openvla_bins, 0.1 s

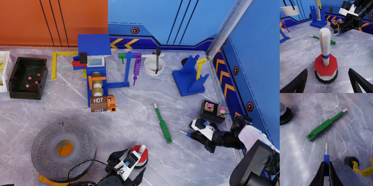R 221 177 865, -72 4 69, 42 -77 49, 11. L -20 239 735, 58 -35 73, 72 65 -26, 86. Camera 847, 14 -50 -85

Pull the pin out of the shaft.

128 128 128 128 128 128 0 128 128 128 128 128 128 234
